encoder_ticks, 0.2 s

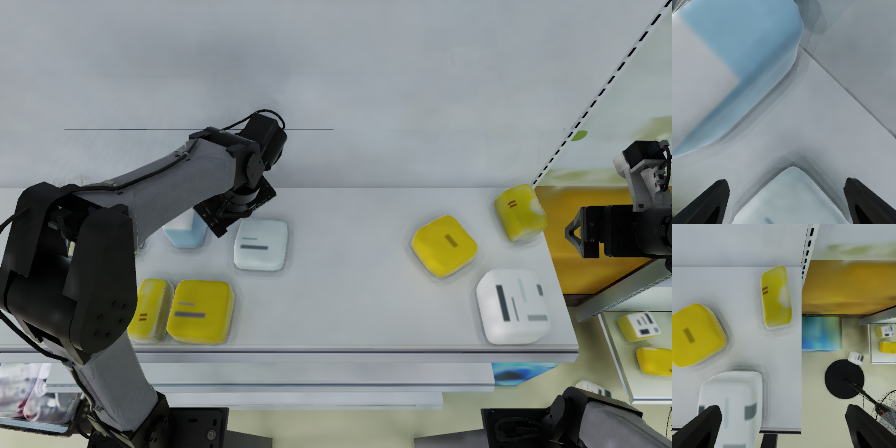R joints -17 64 65 -63 -8 -15, 259 -358 201, 47 2 -88, 1 -100 -1, 91. L joints -23 109 79 -52 -22 -66, 377 226 68, 27 31 -91, 70 -71 -4, 84. Camera -17 31 715, 49 0 -87, 0 -100 0
1858,2777,2784,1334,1959,1881,91,1784,3284,2949,1455,1793,1299,84

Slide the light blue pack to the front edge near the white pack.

1858,2777,2784,1334,1959,1881,92,1781,3291,2937,1477,1794,1296,84
